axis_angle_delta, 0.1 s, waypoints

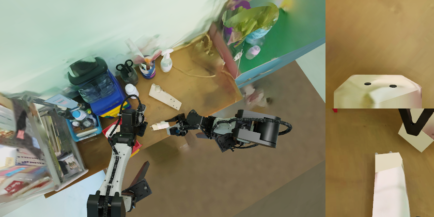R 214 -26 20, 37 79 -49, 92 -26 28, 49. L 303 94 35, 25 -29 -92, -76 -65 0, 55. Camera 189 23 928, 13 -7 -99, -48 -88 0

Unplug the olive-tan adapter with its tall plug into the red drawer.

right position: 1.3 1.7 0.5; rotation: 0.45 -0.88 -0.11 4.5; gripper: 4.8
left position: 0.0 -0.1 0.0; rotation: -0.59 0.31 -0.74 0.2; gripper: 1.5
